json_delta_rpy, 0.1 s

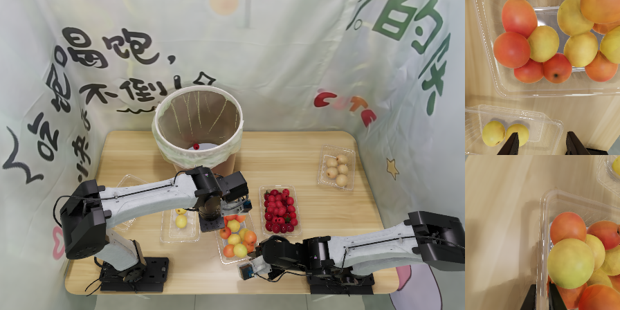R 38 -45 36, 19 62 -76, 86 26 43, 13. L 123 78 109, 3 0 -100, -98 -21 -3, 44. Camera -152 21 898, 54 0 -84, 1 -100 1

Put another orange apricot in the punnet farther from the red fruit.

{"right": {"grip": 0.10}, "left": {"position": {"x": -0.8, "y": -3.9, "z": -1.0}, "grip": 0.46}}
